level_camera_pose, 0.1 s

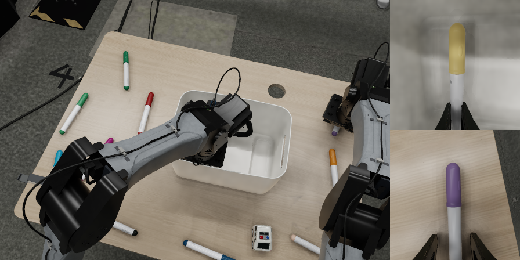R 385 792 439, 18 93 33, 88 -1 -47, 40. L 10 760 323, -8 97 23, 97 12 -21, 13. Camera 807, 0 89 46, 100 0 0
R596698360518593533588499453040 L502690331492597523597512479013

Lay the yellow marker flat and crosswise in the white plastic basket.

L501694332489597524597516479000
